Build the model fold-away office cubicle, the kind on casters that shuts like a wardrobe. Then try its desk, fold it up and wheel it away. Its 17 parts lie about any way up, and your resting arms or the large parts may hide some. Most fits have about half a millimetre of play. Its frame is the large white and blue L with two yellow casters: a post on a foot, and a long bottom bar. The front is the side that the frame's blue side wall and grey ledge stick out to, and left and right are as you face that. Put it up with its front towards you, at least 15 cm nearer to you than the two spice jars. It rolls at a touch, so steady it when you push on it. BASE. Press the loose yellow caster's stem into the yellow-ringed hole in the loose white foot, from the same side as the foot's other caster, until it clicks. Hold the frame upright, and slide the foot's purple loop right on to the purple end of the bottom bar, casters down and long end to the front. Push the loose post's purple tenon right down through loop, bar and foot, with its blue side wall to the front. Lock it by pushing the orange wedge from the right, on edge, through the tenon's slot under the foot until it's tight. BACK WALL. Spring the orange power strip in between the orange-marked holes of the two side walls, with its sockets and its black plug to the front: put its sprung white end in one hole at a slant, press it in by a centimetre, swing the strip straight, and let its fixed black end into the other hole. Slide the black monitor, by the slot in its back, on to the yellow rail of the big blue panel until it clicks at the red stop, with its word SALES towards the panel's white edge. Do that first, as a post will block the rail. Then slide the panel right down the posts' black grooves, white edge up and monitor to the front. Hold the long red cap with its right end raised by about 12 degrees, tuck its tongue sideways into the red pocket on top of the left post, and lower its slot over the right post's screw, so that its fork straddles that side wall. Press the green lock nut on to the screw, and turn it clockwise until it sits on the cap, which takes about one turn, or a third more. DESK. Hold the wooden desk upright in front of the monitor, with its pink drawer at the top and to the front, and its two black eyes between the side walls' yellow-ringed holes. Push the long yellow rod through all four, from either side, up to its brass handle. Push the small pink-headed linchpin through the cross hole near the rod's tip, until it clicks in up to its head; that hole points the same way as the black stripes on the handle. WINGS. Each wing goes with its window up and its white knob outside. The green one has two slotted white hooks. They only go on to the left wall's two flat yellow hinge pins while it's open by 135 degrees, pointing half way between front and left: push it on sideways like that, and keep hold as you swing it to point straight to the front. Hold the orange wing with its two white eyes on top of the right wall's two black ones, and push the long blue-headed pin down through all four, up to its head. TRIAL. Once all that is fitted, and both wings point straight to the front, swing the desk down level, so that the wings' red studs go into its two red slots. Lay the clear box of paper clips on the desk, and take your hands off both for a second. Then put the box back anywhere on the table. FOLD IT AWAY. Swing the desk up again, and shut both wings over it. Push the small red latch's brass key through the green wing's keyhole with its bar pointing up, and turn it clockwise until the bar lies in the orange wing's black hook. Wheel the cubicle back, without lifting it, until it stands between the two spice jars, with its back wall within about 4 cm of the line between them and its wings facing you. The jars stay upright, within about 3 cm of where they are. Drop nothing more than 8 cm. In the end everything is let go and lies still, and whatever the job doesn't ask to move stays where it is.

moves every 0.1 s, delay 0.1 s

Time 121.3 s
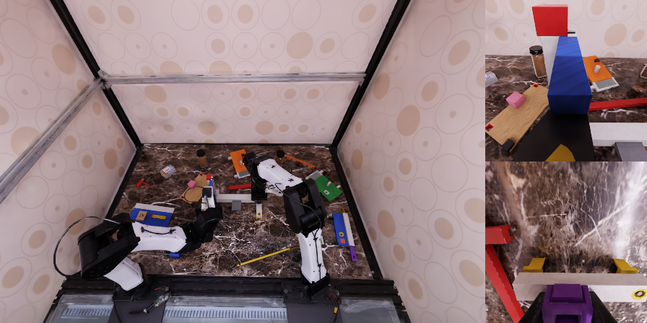C551 R513708365502600501499501400038 L464689358501525597600499499010

R498500498499500501511
R504501501
R509501504
R508501503
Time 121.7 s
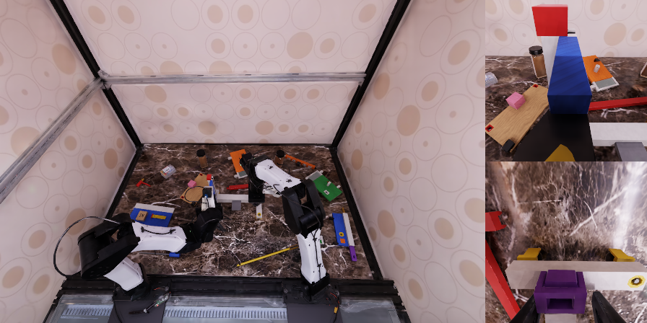C551 R510708364500600500500500400049 L464689358501525597600500499010

R508501503
R507501503
R505501502
R502501501
hold
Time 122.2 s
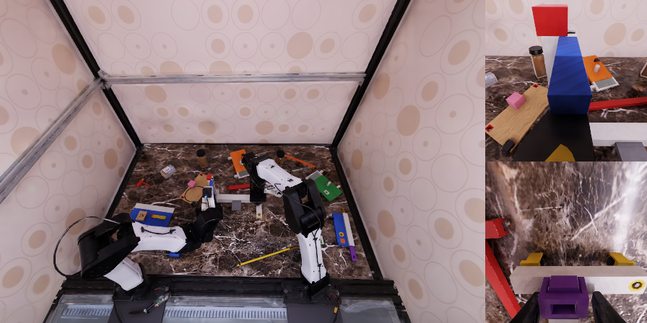C551 R511708364500600500499500400049 L464689358501525597600500499010

hold
R501494500501499499532 L501500500500500499514
R501488500501499499532 L501500500500500499512
R505478499500497499517 L500500500500500500510
